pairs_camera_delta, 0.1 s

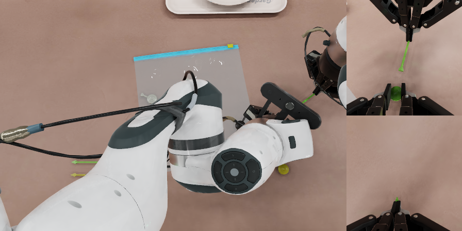R 325 -57 889, 2 35 94, 61 74 -29, 2. L 237 11 882, 43 -20 88, 77 60 -24, 20. Camera 865, -2 -35 -94

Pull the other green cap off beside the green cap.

R: position x=+0 y=+0 z=+0 rotation rx=+0.0 ry=+0.0 rz=-0.1 grip=-2 | L: position x=+3 y=+1 z=+8 rotation rx=+0.4 ry=+0.0 rz=-1.5 grip=-20
